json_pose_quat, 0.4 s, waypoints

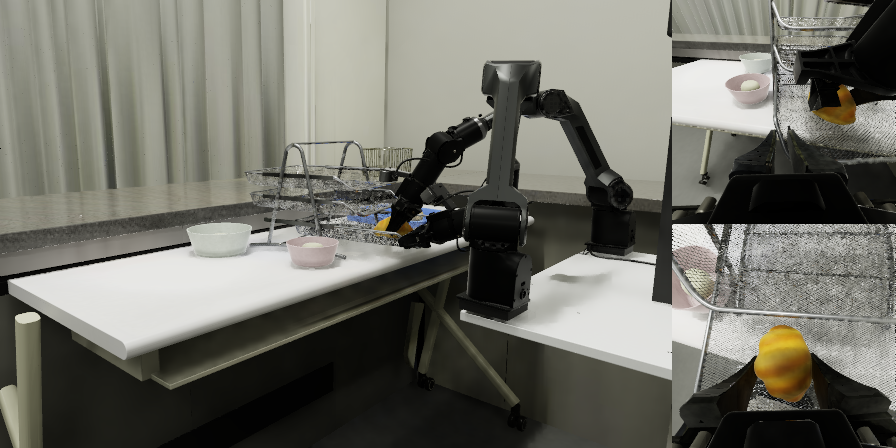R 361 79 69, 47 19 -86, 31 -95 -4, 59. L 278 146 59, 91 17 -38, 19 -98 2, 16. Camera -384 1097 301, 66 -73 -18, -74 -68 0
{"right": {"position": [0.361, 0.079, 0.069], "rotation": [0.059, -0.954, -0.149, -0.255], "gripper": 0.059}, "left": {"position": [0.278, 0.146, 0.059], "rotation": [0.046, -0.826, -0.084, -0.556], "gripper": 0.016}}

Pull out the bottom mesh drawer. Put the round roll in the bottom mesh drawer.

{"right": {"position": [0.363, 0.073, 0.067], "rotation": [0.044, -0.954, -0.153, -0.255], "gripper": 0.019}, "left": {"gripper": 0.012}}
